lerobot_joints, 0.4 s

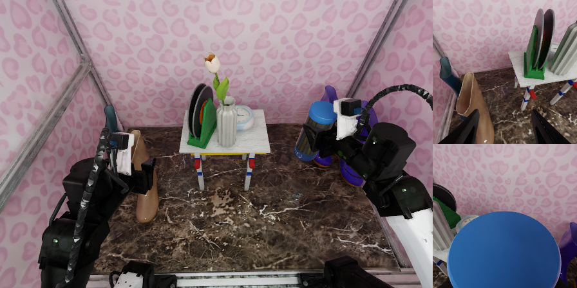R joints 13 56 76 -28 -7 -1, 311 -216 446, 93 34 -16, 34 -94 -1, 69. L joints -11 44 77 -52 1 0, 230 255 416, 92 -20 -34, -21 -98 0, 63. Camera -119 55 892, 64 1 -77, -1 -100 -2
{"right_j1.pos": 13.1, "right_j2.pos": 55.5, "right_j3.pos": 75.8, "right_j4.pos": -28.5, "right_j5.pos": -6.7, "right_j6.pos": -1.3, "right_grip.pos": 74, "left_j1.pos": -10.7, "left_j2.pos": 44.1, "left_j3.pos": 76.8, "left_j4.pos": -52.0, "left_j5.pos": 0.9, "left_j6.pos": 0.4, "left_grip.pos": 68}

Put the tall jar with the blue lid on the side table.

{"right_j1.pos": 19.9, "right_j2.pos": 74.3, "right_j3.pos": 96.7, "right_j4.pos": -32.6, "right_j5.pos": -27.6, "right_j6.pos": -6.4, "right_grip.pos": 58, "left_j1.pos": -10.7, "left_j2.pos": 44.1, "left_j3.pos": 76.8, "left_j4.pos": -52.0, "left_j5.pos": 0.9, "left_j6.pos": 0.4, "left_grip.pos": 69}
